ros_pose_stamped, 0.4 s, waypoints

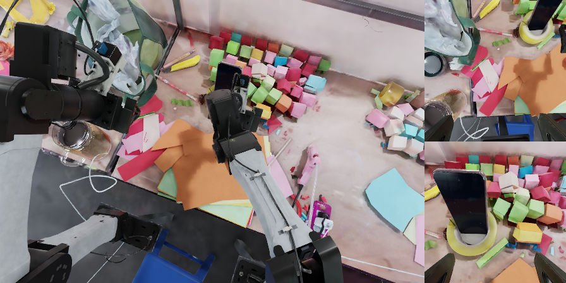R 436 25 155, 76 2 -65, 5 -100 3, 92. L 275 266 304, 42 -3 -91, -4 -100 2, 92. Camera 144 1 768, 26 9 -96, 34 -94 0
right_pose: {position: {x: 0.4363, y: 0.0249, z: 0.1555}, orientation: {x: 0.907, y: 0.029, z: 0.420, w: 0.001}}
right_gripper: {position: 0.0922}
left_pose: {position: {x: 0.2753, y: 0.2661, z: 0.3041}, orientation: {x: 0.977, y: -0.018, z: 0.214, w: 0.014}}
left_gripper: {position: 0.0922}

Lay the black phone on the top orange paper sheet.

right_pose: {position: {x: 0.4745, y: 0.0790, z: 0.1451}, orientation: {x: 0.879, y: -0.001, z: 0.476, w: 0.006}}
